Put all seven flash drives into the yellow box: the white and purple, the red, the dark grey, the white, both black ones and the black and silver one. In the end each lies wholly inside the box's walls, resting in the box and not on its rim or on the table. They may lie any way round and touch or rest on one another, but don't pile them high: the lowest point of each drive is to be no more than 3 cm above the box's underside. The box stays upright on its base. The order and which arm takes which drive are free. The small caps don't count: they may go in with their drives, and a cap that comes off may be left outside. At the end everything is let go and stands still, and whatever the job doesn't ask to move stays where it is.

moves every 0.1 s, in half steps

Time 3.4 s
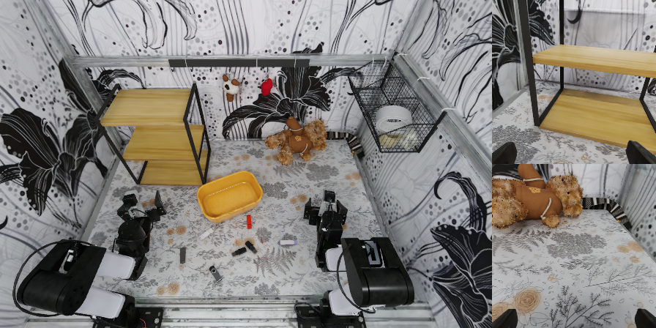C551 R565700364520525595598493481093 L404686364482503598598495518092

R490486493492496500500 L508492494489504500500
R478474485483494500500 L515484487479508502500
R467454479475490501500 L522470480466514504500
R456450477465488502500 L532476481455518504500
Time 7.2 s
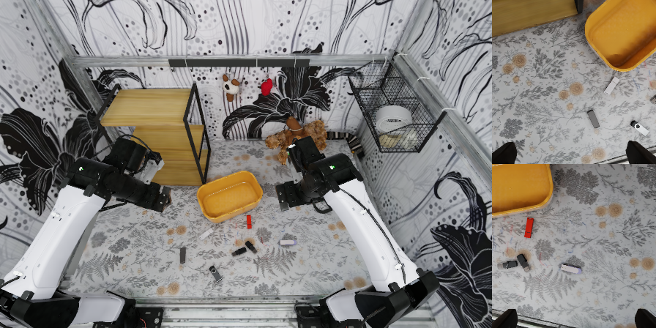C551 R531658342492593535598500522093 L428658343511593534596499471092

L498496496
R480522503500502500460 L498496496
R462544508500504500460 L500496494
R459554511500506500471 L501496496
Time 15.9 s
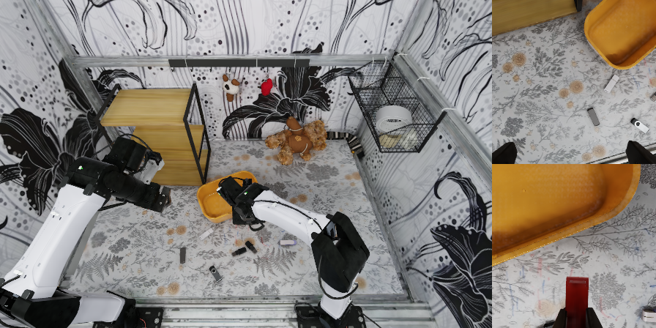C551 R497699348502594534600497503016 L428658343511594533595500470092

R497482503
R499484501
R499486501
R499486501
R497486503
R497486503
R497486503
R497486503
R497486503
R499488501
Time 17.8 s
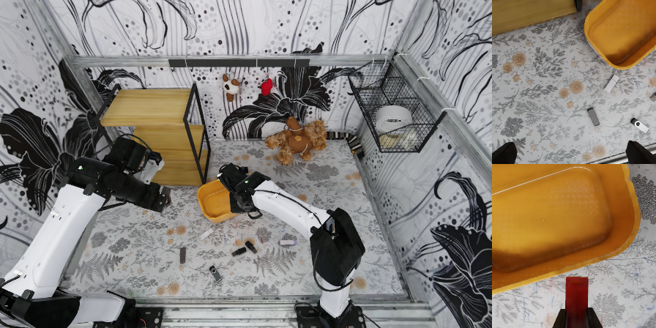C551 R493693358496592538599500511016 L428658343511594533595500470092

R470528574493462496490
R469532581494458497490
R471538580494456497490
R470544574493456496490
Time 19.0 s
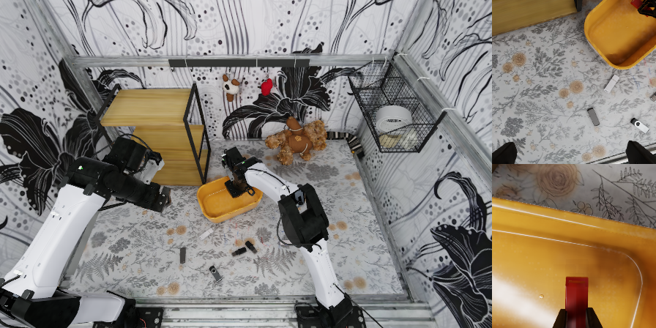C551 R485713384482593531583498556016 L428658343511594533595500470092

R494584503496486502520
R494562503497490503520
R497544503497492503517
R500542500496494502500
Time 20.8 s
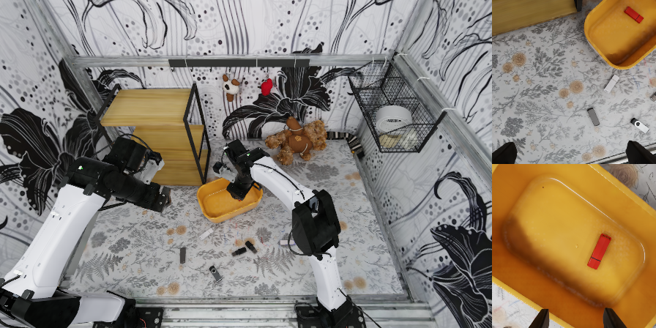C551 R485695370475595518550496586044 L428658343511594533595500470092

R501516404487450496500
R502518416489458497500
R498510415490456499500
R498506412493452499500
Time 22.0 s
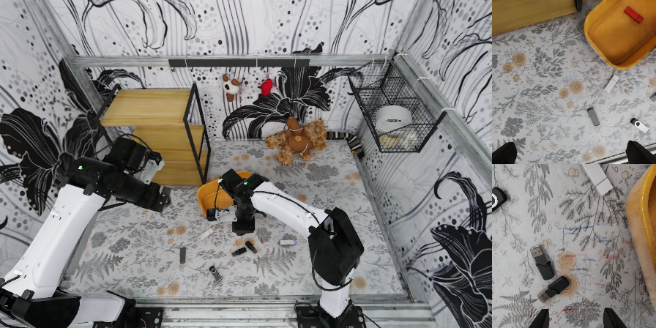C551 R487698337480598501496498600044 L428658343511594533595500470092

R497544445494462500500
R502552443493462499500
R498538456493470502500
R497534472496474504500
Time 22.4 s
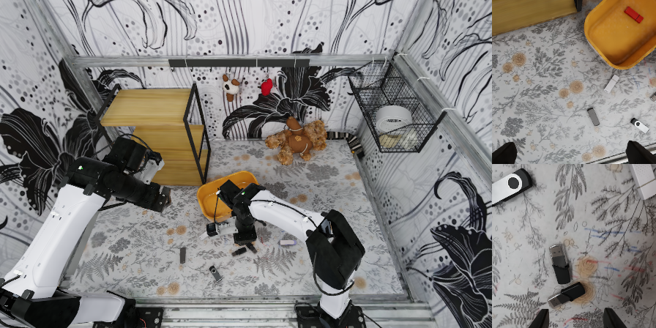C551 R487704331482598497481500598044 L428658343511594533595500470092

R495534479496478504500
R497538477494478503500
R497536477493478502500
R498536479493480502500
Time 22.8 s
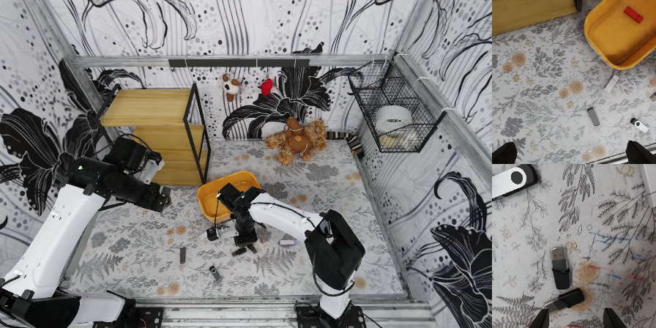C551 R487706331482598498474497597044 L428658343511594533595500470092

R500540477492482500500
R501542476490482499500
R501544476490482499500
R501542476489484497500
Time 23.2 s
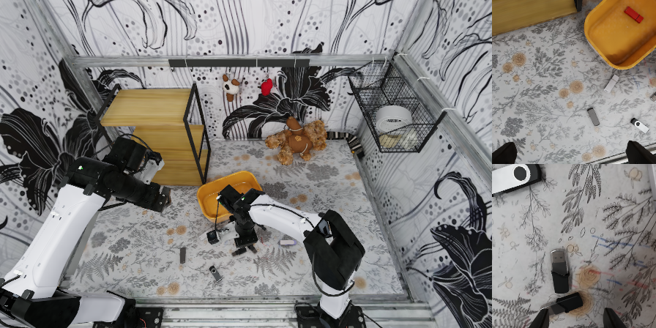C551 R487708330481598498469496595044 L428658343511594533595500470092

R502540477487488499500
R502536477486492497500
R504536476486492497500
R504534476486494497500
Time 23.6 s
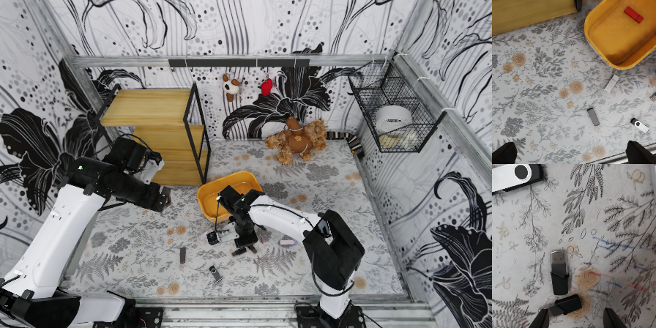C551 R486708330481598498467495594044 L428658343511594533595500470092

R504534476486494497500
R504534476486494497500
R504534476486494497500
R504534476486494497500
R504530479487494496500
R501516487493496499500
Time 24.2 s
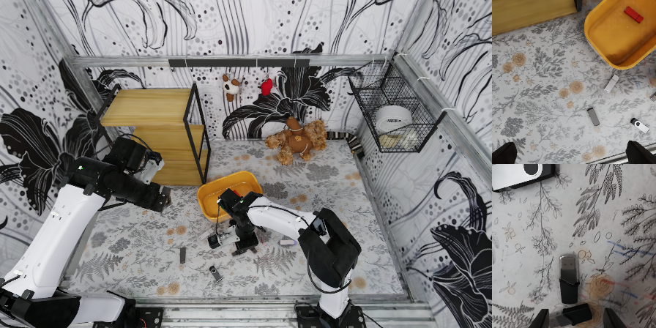C551 R487712328483598493465500594044 L428658343511594533595500470092

R498504493
R498500496
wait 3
R501500496
hold
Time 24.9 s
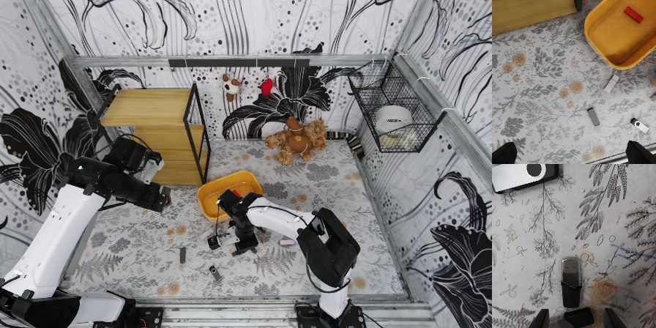C551 R487713327483598492464501593044 L428658343511594533595500470092

hold
hold
hold
R501516499
R501536496
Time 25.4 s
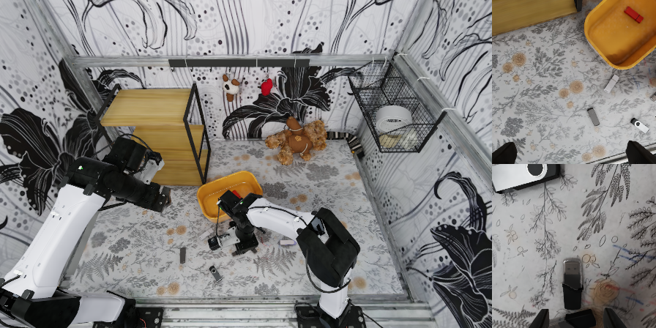C551 R487714327482598492464501593044 L428658343511594533595500470092

R501544496
R497544500
R493538504
R493532507
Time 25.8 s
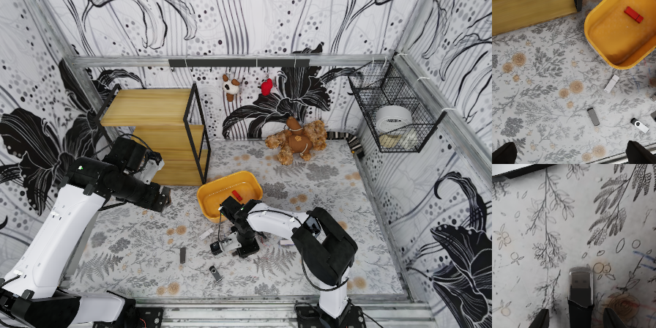C551 R488720326483598491464502593044 L428658343511594533595500470092

R494530506
R494528506
R496522504500502500460
R497522503500502500460
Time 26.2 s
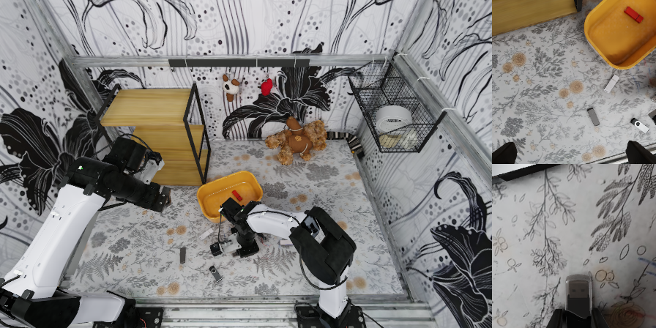C551 R487722325482598491464502593020 L428658343511594533595500470092

R497522509501502499478
R499522510503502497484
R499522510503502497484
R499522510503502497484
R499516510
R499512510
R499488510
R499464510
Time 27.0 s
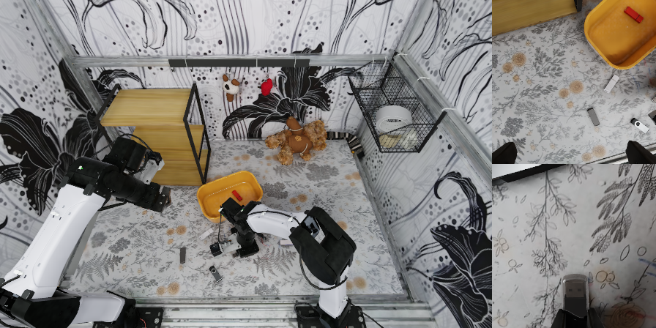C551 R487722325482598490464502593018 L428658343511594533595500470092

R499422510503508497490
R497384511504516498490
R502360507504526498490
R509352503504534498490
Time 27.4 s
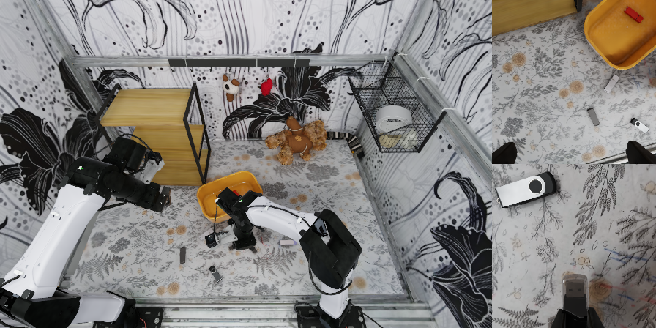C551 R485707327479598493469500595018 L428658343511594533595500470092

R516398498501528496490
R520446494498520493490
R523482494496512490490
R516490498498510493490
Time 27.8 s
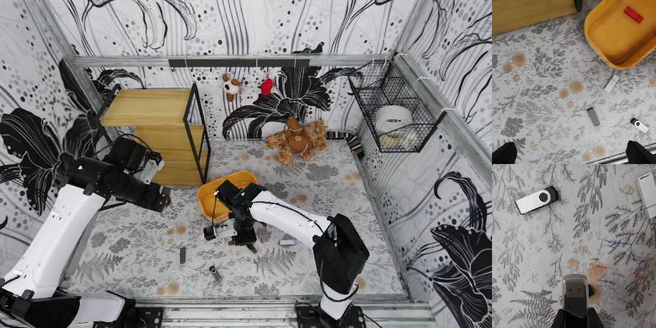C551 R486698326480598493475502597018 L428658343511594533595500470092

R510488504501508496490
R504488507503508497490
R503488508504506498490
R503488508504506498490
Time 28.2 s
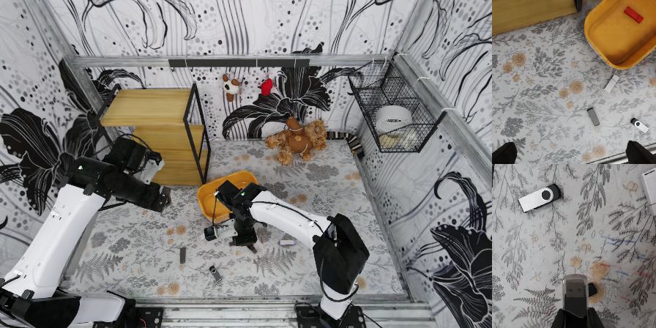C551 R486699326480598492476503597018 L428658343511594533595500470092

R503488508504506498490
R503488508504506498490
R503488508504506498490
R503488508504506498490
R503488508504506498490
R502488510504504498490
R500488508
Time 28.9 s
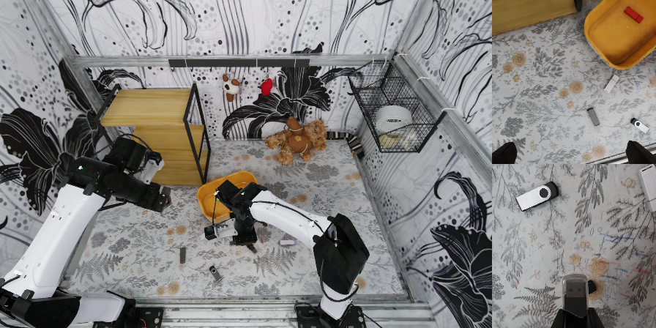C551 R487698326481598494478502597018 L428658343511594533595500470092

R500490506
R502494504
R500496503
R500496503
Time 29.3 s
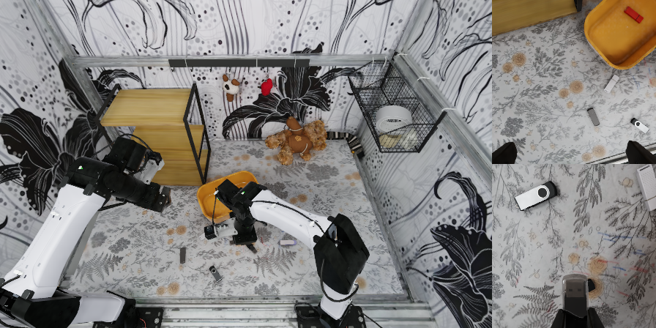C551 R487698327482598494478502598018 L428658343511594533595500470092

R499496504
R500496503
R500496503
R500496503
R500496503
R500496503
R499496504
R485496530501510501490 L500500500500500500460
R471496556501518501490 L500500500501500501460
R470500560501518501490 L500500500500500500470
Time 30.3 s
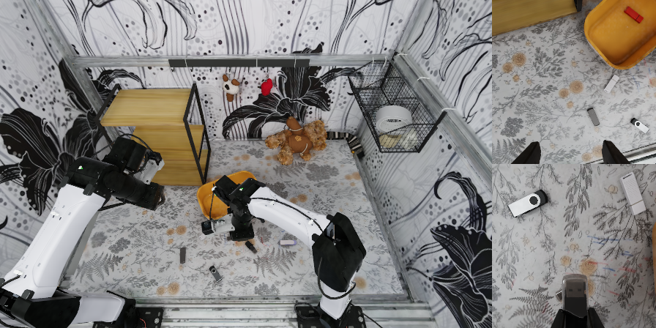C551 R484695330480598497481500598018 L428658343511594533595500470050

R472514567497522497490 L500500500500500500491
R475518570496526496490 L501500499500500500495
R468516580497528497490
R468516583497530497490
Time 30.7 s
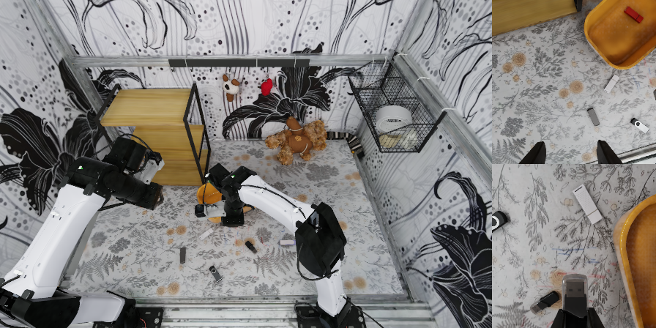C551 R477695342478598500493499600018 L428658343511594533595500470044

R469516581496530496490
R472518578494530494490
R472526578494530494490
R475532576493532493490
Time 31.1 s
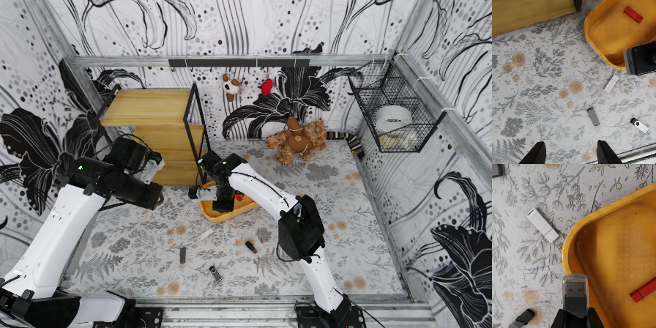C551 R470695356478597504507498600018 L428658343511594533595500470044

R477538573493532493490
R482556565493532493490
R487574560491532495490
R491582553491530495490
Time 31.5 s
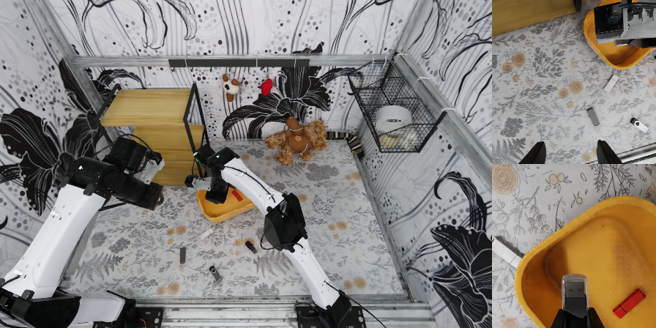C551 R465700366479597506521499598018 L428658343511594533595500470044

R492594543494530494490
R496602533494530494490
R498602526496530496490
R498602523497522497490
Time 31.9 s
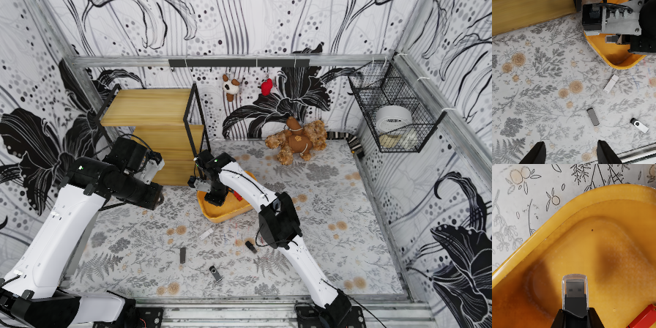C551 R465711370482598506534501594018 L428658343511594533595500470044

R498600520499516499490
R498576517500508500518
R498552517501506501518
R496536516501504501515
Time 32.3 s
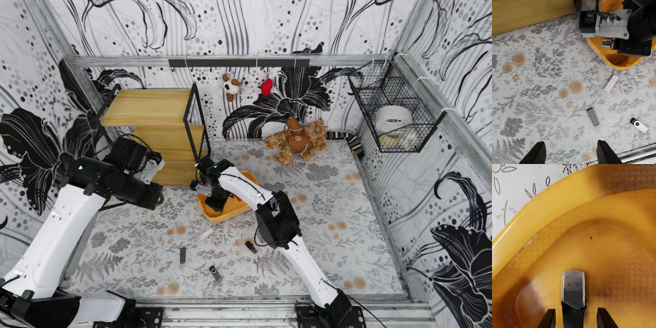C551 R464718371482598507538501593034 L428658343511594533595499470044

R500532511
R504534507
R506534506
R506534506
R506532506
R509502503
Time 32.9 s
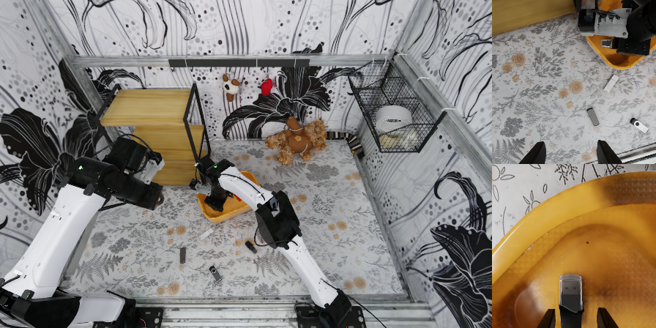C551 R464718371481598507538500592034 L428658343511594533595499470044

R510472501497506497500
R510456501497506497500
R518446490497512497510
R532450472494516494510
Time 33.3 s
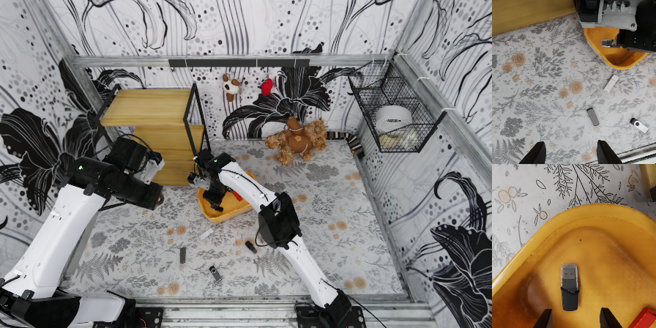C551 R464709371480598509541500591041 L428658343511594533595499470044

R542450462493518493506
R548438452498520496500 L504524490499494501500
R550432445503522500500 L509548479496490502500
R551444441503520500500 L511564471496484502500
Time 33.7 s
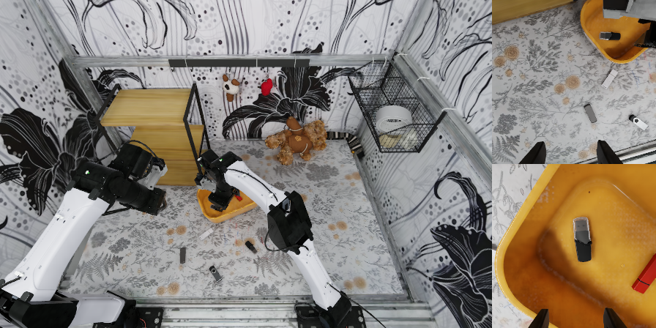C551 R473702362486599506550502587044 L429663339510595530596499471044

R541462445506520503500 L509566476499478501500
R536482448507518504500 L508566480501474501500
R538496445506518503500 L510568481501472501500
R525496463506516506500 L505550491503476503500
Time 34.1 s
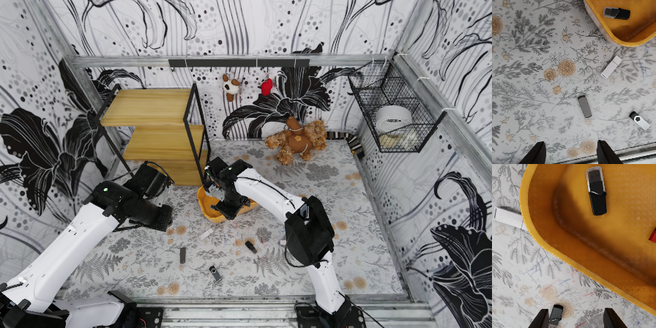C551 R481698351487599506557502582044 L432676333507597525598499479044

R523496467507516507500 L506550494504476501500
R527498463509516505500 L507556493504474501500
R539504448507518504500 L508570483501474501500
R526500461507514504500 L504554490501476501500
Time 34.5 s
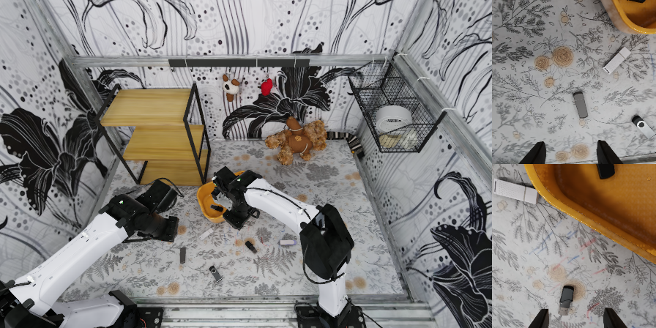C551 R488698342488599508563502578044 L434687328504597523599499488044

R523510467509514505500 L504554496501476501500
R525524468507516504500 L506558497503474500500
R534538455506518503500 L505572489500474503500
R525528466506514503500 L504560493500478503500
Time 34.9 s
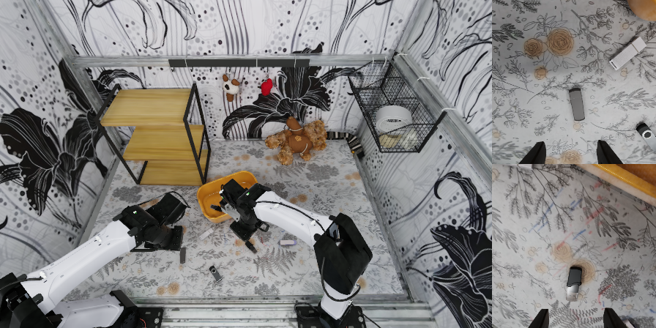C551 R494702334489599509568501573044 L435697324501598520600499497044

R510528484509514505500 L501552501501478501500
R501532499509512505500 L502548507503480503500
R501540501507512504500 L497550506502482504500
R501536501506510503500 L497544506500486506500
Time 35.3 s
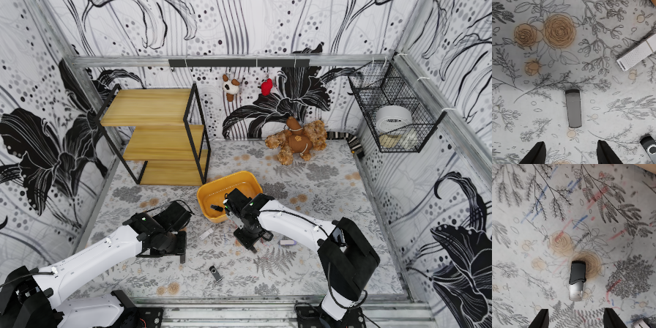C551 R496707331489599510572501569044 L436705323501598519600498505044

R497526503507508504500 L496534507502488504500
R496520504507506504500 L496528507502490504500
R497520503507504504500 L494526503500492506500
R499518501506504503500 L493524502500492506500
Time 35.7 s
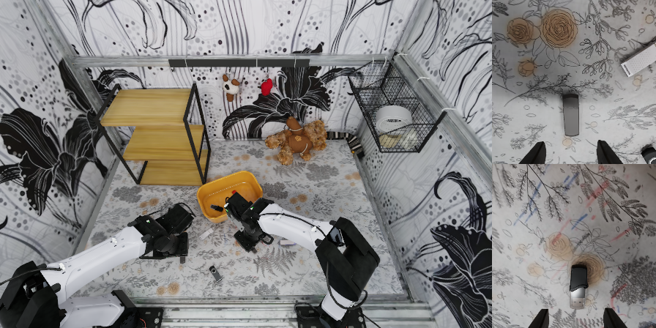C551 R496711331489599511574501567044 L437709324501598519600497509044

R500518500506504503500 L493526502499494507500
R500516500506504503500 L490526502499494507500
R501514501506502503500 L490522502499494507500
R500508503 L490516502499496507500
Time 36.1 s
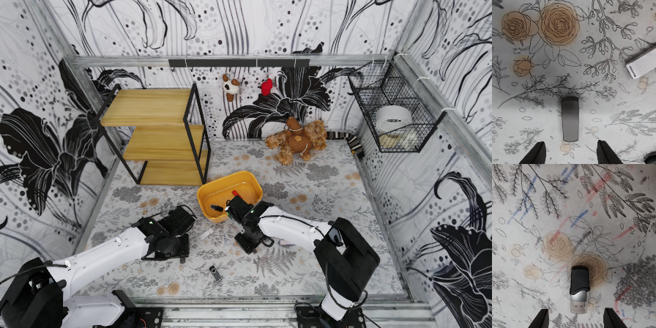C551 R496713330489599512575501566044 L437711323501598519599497511044

R499504504 L490510502499496507500
R499502504 L490508502499498507500
R500502503 L489508500499498507500
R500504503 L489508500499498507500
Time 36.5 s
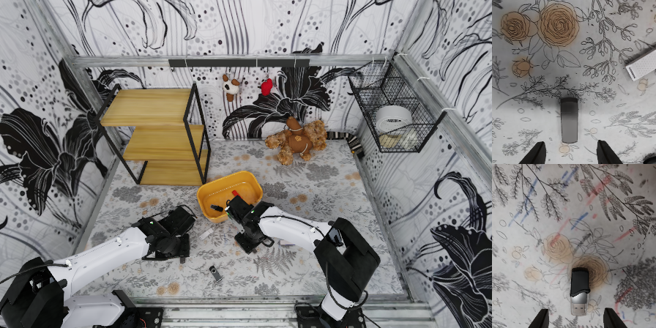C551 R496713331488599512575501566044 L437711324501598519599497512044

R500504503 L489508500499498507500
L489508500499498507500
L487508499499498507500
L487508499497498509500
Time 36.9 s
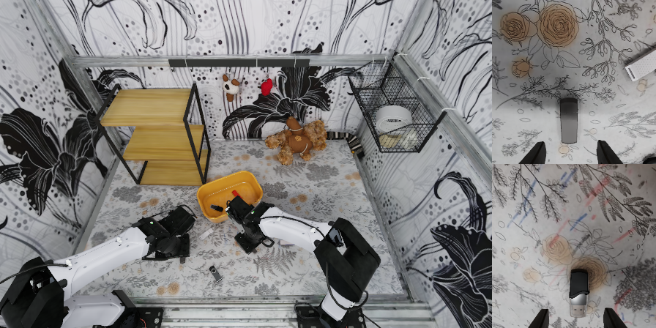C551 R496713331488598513575501566044 L437711324501598519599497512044

L487508499499498507500
L489506500499498507500
L489504500499500507500
L489504500499500507500
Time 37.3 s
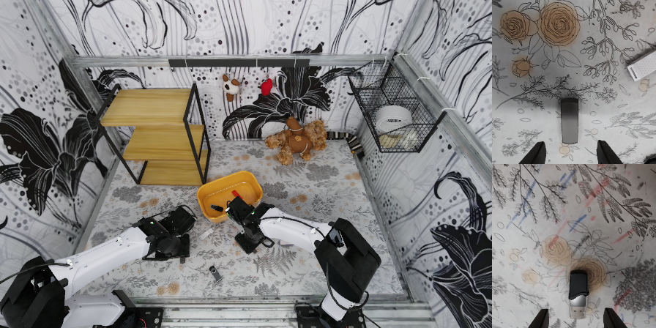C551 R496713331488598514575500566044 L437712324501598519599497512044

L489504500499500507500
L489504500499500507500
R501518501 L489524500499498507500
R502536504 L490542502500496506500
R502546504 L492550500
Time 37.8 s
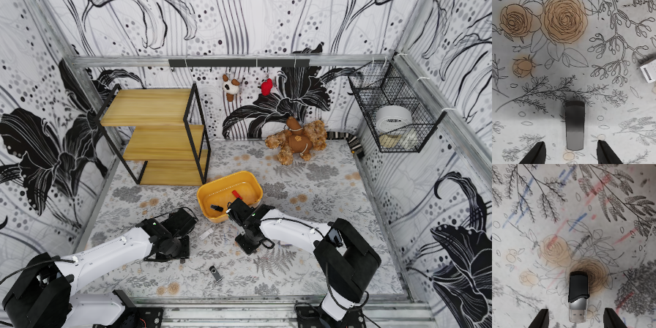C551 R496715331487598515575500566044 L435716323497599517599500513044

R500548508 L496546504
R499544510 L504532510
R500540508 L506526511506498497500
R500534506 L504522510
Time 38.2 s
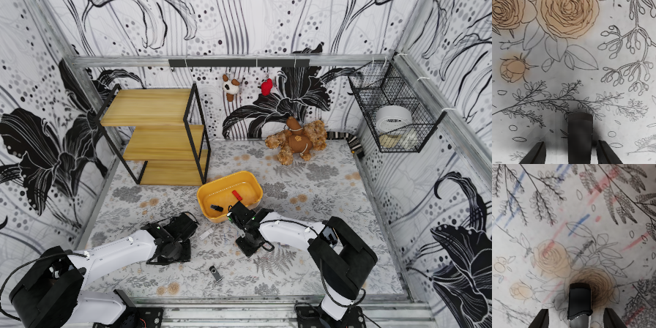C551 R496720331487598515575500566044 L435721323497598517599500513044

R500534506 L504524507
R503536506 L502520504503498500460
R504538504 L497520500500498503460
R506530503496500496460 L497514494496500502486
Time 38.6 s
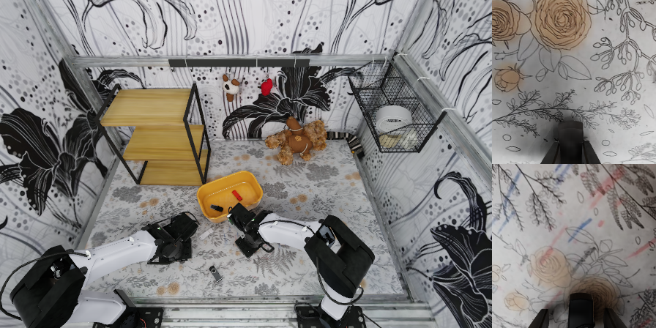C551 R495722332485598516575501566034 L436722325498598520599499513018

R506526503496500496460 L497510492496500502490
R511522500496500493485 L497486492496500502490
R513518498494500492492 L497462492496500502490
R513494498494500492492 L500420494
